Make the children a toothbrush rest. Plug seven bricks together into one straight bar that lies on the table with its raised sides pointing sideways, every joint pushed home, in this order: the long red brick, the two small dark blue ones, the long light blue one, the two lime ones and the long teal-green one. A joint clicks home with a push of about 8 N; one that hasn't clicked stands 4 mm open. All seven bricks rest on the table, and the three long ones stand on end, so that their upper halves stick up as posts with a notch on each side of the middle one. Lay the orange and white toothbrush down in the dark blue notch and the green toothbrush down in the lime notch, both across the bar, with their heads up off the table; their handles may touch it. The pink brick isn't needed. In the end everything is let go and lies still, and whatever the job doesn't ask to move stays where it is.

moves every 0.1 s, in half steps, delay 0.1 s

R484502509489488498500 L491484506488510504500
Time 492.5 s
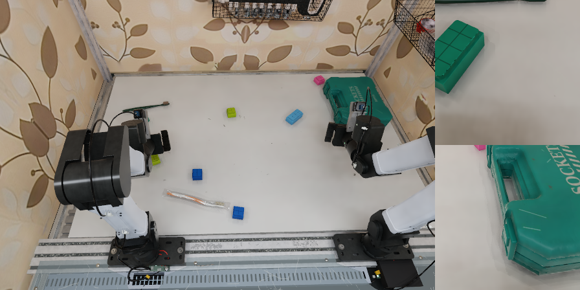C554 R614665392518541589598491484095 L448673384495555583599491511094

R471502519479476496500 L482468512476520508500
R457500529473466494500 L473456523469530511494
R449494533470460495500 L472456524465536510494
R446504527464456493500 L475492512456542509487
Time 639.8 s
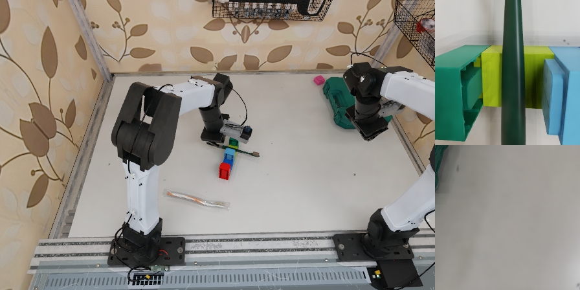C554 R622657376540590513530501405058 L508671376520598503472509405030

L471418476503500499505
L457432450500498500505
L453446437
L449466425496498499508
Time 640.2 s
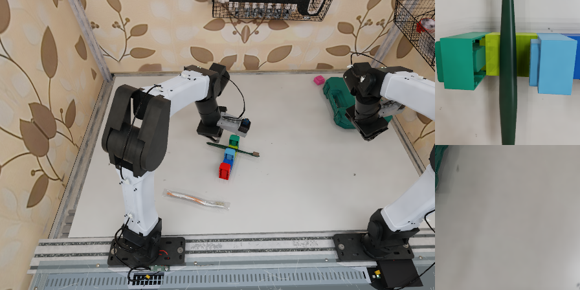C554 R622657376540590513530501405058 L505662373520598504472510404034

L447480424494498501508
L444488422494498501500
L444486422496498499508
L445486423497498498508
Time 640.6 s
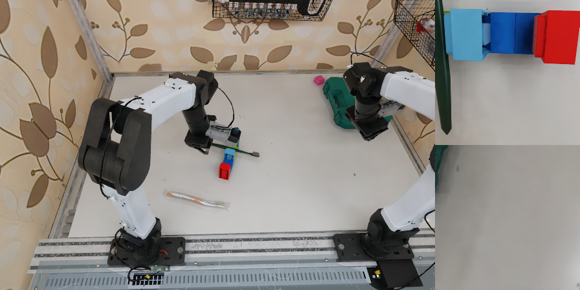C554 R622657376540590513530501405058 L497660361519598501474506404043

L445486423
L447488421497500498508
L448492420496500499508
L450494424496500499505
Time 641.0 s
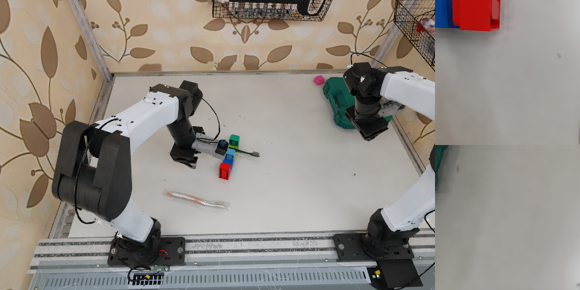C554 R622657376540590513530501405058 L489660349520598499476504403054

L464494442
L470502451496500499500
L476508457
L476512457
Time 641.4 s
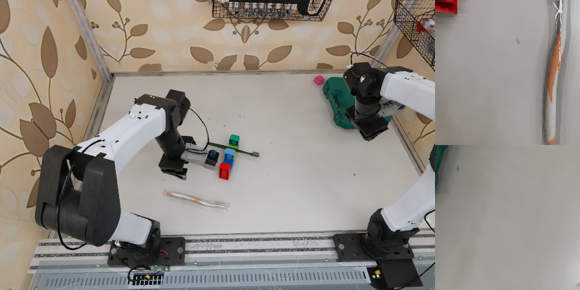C554 R622657376540590513530501405058 L483660341521598498477503403057

L478508464497500501500
L481504471
L483504475
L485504476
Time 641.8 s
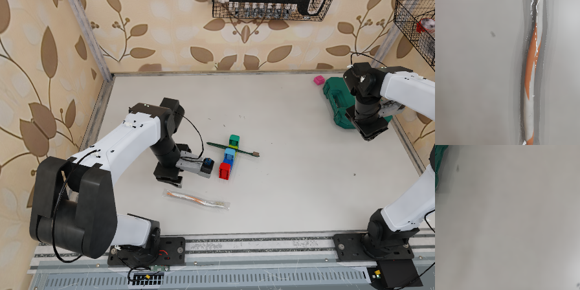C554 R622657376540590513530501405058 L480662337520598496477501403057

L487502477
L487502477
L488502478498500499500
L489500483
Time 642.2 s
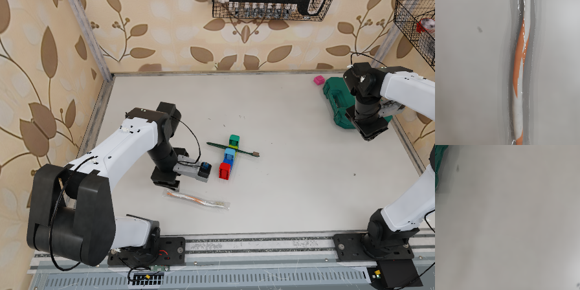C554 R622657376540590513530501405058 L479663334520598496477501403057

L493498486
L495498489
L496498488
L496496488
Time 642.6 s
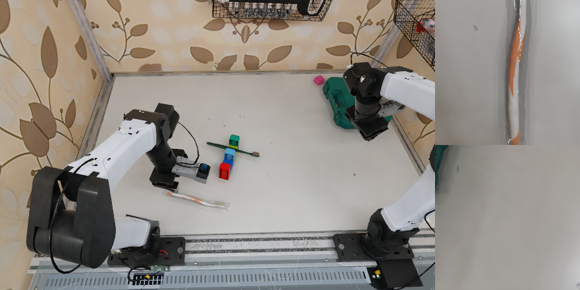C554 R622657376540590513530501405058 L478664334521598496477501403057

L496496488
L497496491
L497498493
L498500496
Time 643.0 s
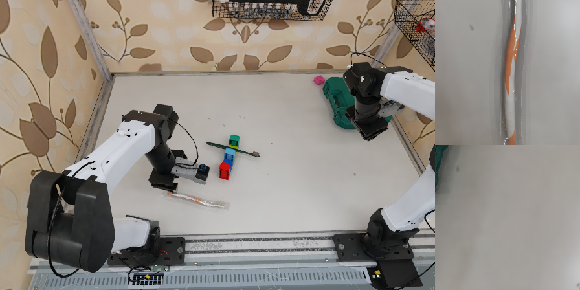C554 R622657376540590513530501405058 L478663333521598496477501403057

hold
hold
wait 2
L509528501
L517556499
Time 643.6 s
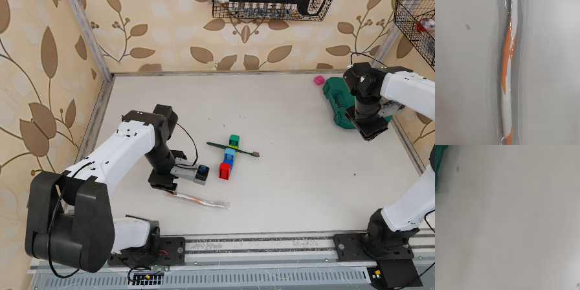C554 R622657376540590513530501405058 L477664332521598495477500403057

L518558502
L520558513504500501493
L521550523507500500493
L517548521506500499495
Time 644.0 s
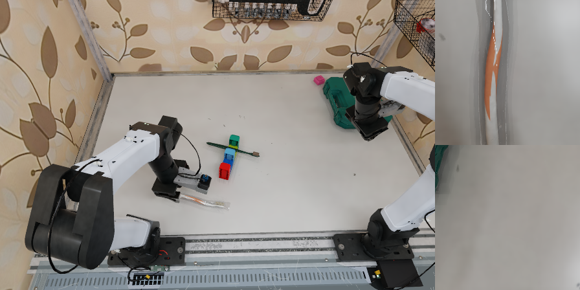C554 R622657376540590513530501405058 L479672330520598492476497403052

L513542520506498499500
L510536521507496500500
L509532518506498499500
L509522516
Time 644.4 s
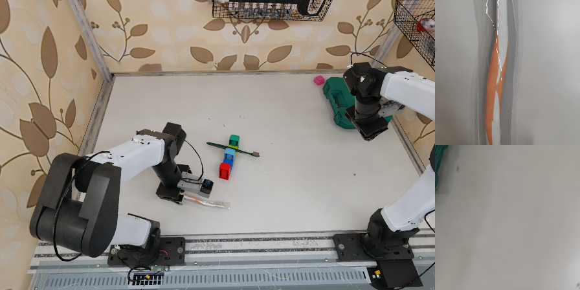C554 R622657376540590513530501405058 L480679330520598493476498403050

L507520514
L506518513
L506522509
L504524508
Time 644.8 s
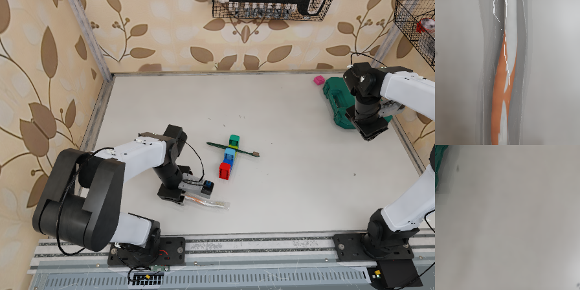C554 R622657376540590513530501405058 L480681331521598494476499403050

L504522508
L504516508
L505510511
L506506509
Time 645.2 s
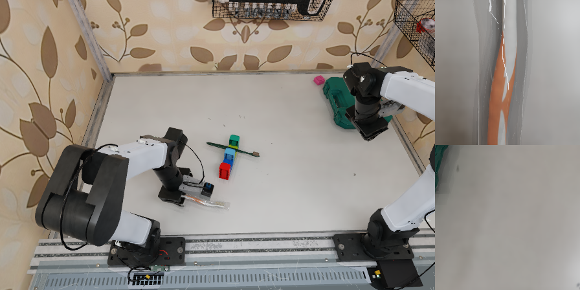C554 R622657376540590513530501405058 L480684331521598494476499403050

L504506508
L504506505
L504506505
L504504505
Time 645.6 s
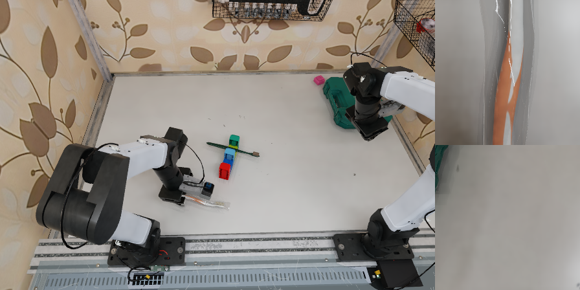C554 R622657376540590513530501405058 L481684332521598494476500403050

L502502504
hold
hold
hold
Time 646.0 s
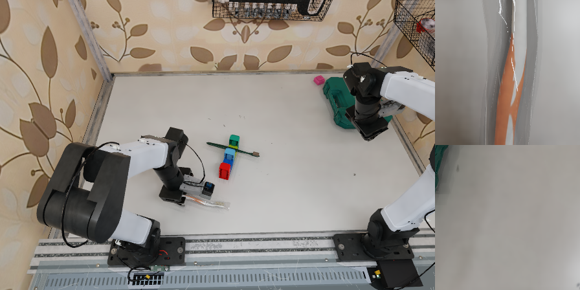C554 R622657376540590513530501405058 L481684332521598494477499403050

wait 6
L501502503502500501460
L501502503502500501460
L498502499499500502469
L497502498499500502480
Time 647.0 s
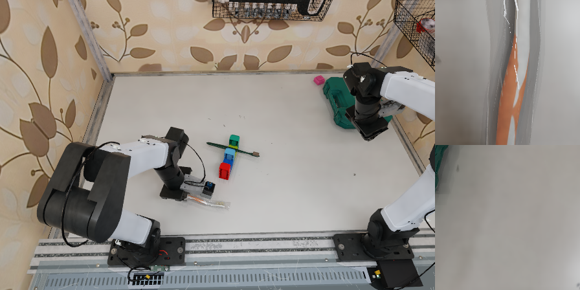C554 R622657376540590513530501405058 L481684332521598495477501403021

L497502498499500502480
L497502498499500502480
L498482496
L498462496
L498442496
L501424506
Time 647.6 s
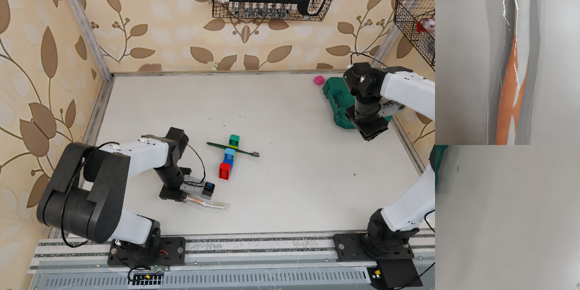C554 R622657376540590513530501405058 L481683331520598493476498403021

L503408509
L503400507
L504394505500502500490
L503394502
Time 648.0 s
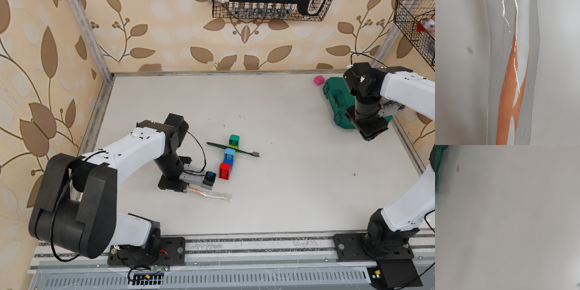C554 R622657376540590513530501405058 L482670334521598496476501403021

L518404517
L532412531499504502490
L544442549
L548470558
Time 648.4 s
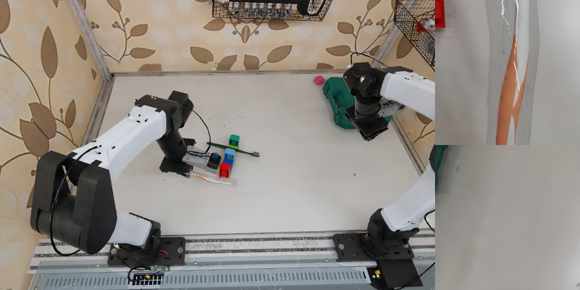C554 R622657376540590513530501405058 L486656339521598496474502404021

L543486558499500502490
L546492564
L549492571
L549492571508500498490
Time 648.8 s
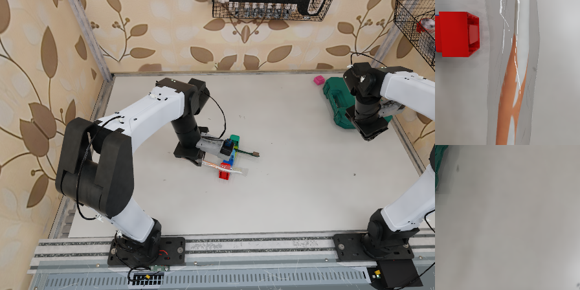C554 R622657376540590513530501405058 L494656348520598491472497404020

L536490555508498498490
L525498545508498498490
L519506537508500498490
L519512537508500498490
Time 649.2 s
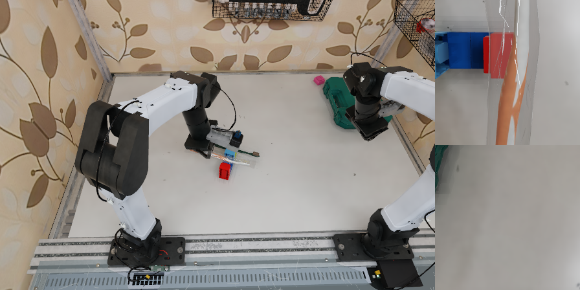C554 R622657376540590513530501405058 L499658355520598491472497404020

L517510535508500498490
L517504533509500497490
L515500532509500497490
L515498532509500497490
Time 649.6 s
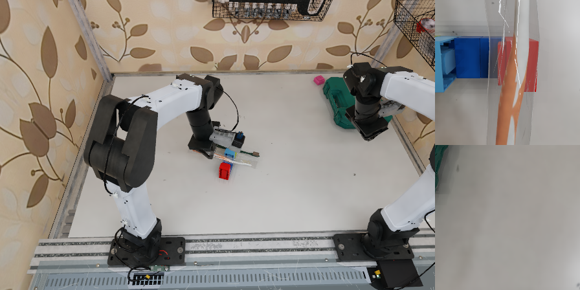C554 R622657376540590513530501405058 L501662357519598490472496404020

L516498530509500497490
L516498530509500497490
L516494527509500497490
L512490525508500498490
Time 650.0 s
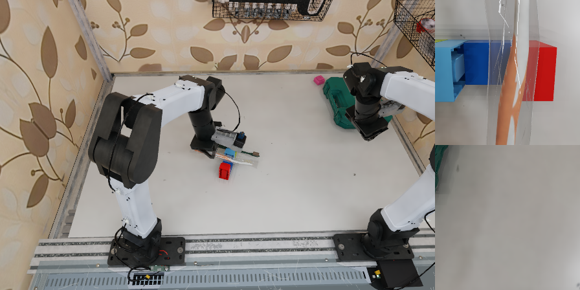C554 R622657376540590513530501405058 L502664359520598491472496404020

L510488521508500498490
L507486519508500498490
L505486518508500498490
L505486518508500498490
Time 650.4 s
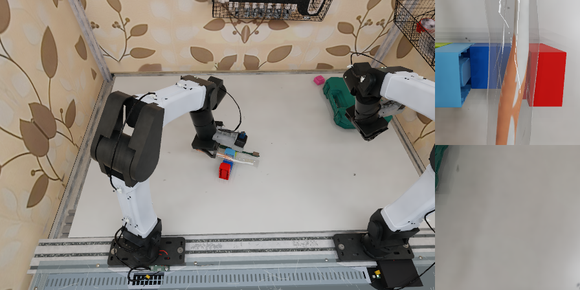C554 R622657376540590513530501405058 L503665359520598491472497404020

L505486518508500498490
L504488515507500497490
L503492509
L499494504
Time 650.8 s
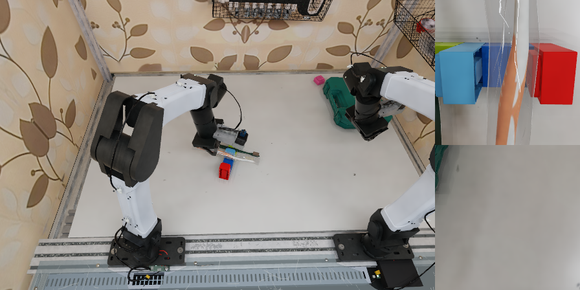C554 R622657376540590513530501405058 L503664361520598493472499404020

L499496502
L499496502
L500496500
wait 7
L501514503
L499532504
L499532502
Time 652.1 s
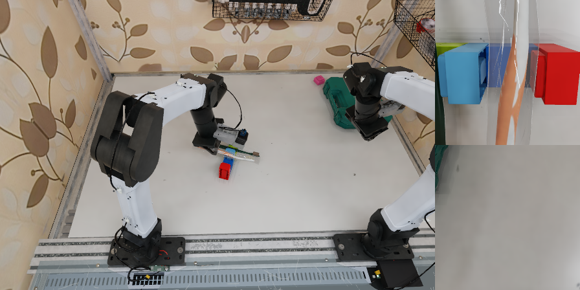C554 R622657376540590513530501405058 L504664362521598495472501404020

L496544495
L496548492
L496544492495500504490
L496546492495500504490
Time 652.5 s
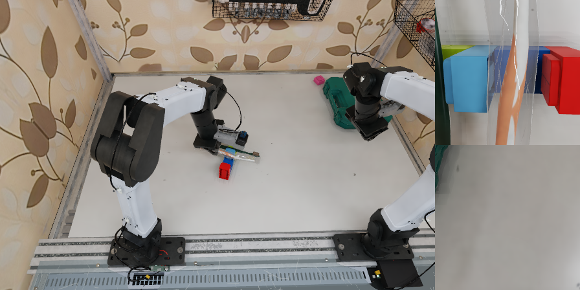C554 R622657376540590513530501405058 L504666363522597497472503404020

L496548492493500503490
L493552488492500504490
L493552488491500506490
L493550488491500506490
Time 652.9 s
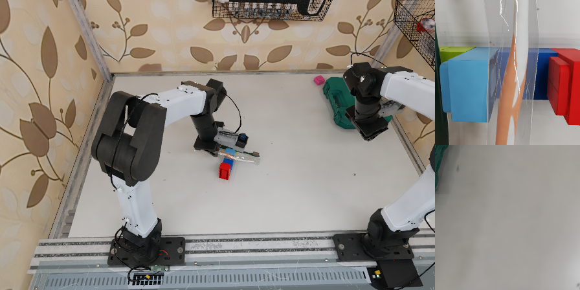C554 R622657376540590513530501405058 L505669363523597498472504404020

L493550488492500504490
L492548487492500504490
L492542487492500504490
L493536488491500506490
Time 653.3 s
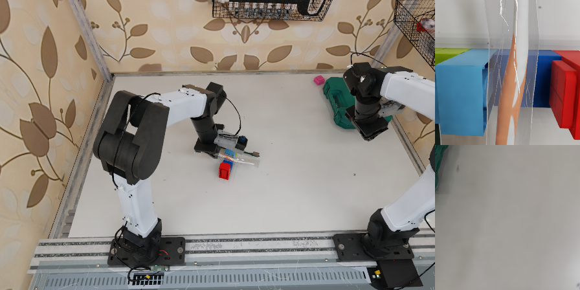C554 R622657376540590513530501405058 L505672363523597498472505404020

L492534487491500506490
L492532487491500506490
L492530487491500506490
L492530487491500506490
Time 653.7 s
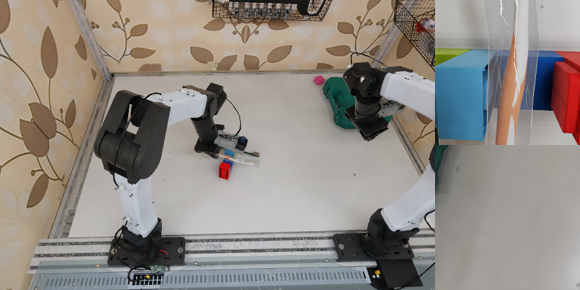C554 R622657376540590513530501405058 L505672363522597498472504404020

L492526487492500504490
L493518488493500503490
L496506495
hold
